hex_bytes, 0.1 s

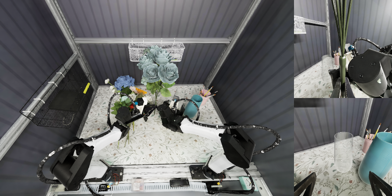R 194 599 435, 44 22 87, 89 -2 -45, 94. L 44 508 351, 91 -13 39, 39 -3 -92, 7. Camera 790, 0 78 63, 100 0 0

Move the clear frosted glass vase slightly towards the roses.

800800800800800800000800800800800800800FFC
